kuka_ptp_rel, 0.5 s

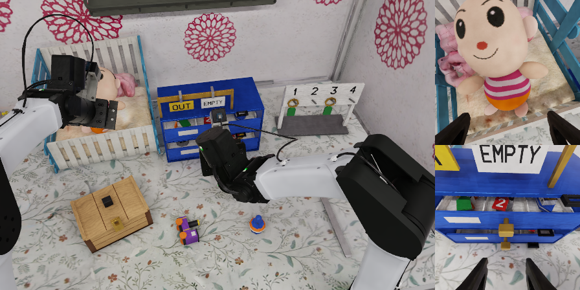R joints 39 100 54 9 35 20, 409 -96 121, 88 -2 -48, -1 -100 3, 45. L joints -12 118 98 -29 -6 5, 544 197 155, 68 -5 -73, -22 -97 -14, 91. Camera -119 2 745, 65 -12 -76, -18 -98 0

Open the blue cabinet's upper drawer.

R: PTP_REL {A1 0.03, A2 0.67, A3 0.24, A4 0.04, A5 0.43, A6 0.04}
R: GRIP(46.2)
L: GRIP(91.4)
